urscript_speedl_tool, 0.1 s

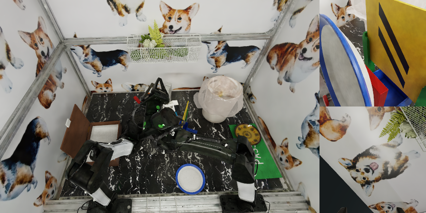R -20 432 467, 7 -21 98, -60 77 21, 42. L 15 731 486, 78 27 56, 58 2 -81, 4. Camera 894, -1 77 63, 100 1 0

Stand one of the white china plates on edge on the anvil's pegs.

speedl(in_tool([0.000, 0.000, 0.000, 0.00, 0.00, 0.00]), a=5) # right
rq_move(136) # right
speedl(in_tool([0.000, 0.000, 0.000, 0.00, 0.00, 0.00]), a=5) # left
rq_move(255) # left
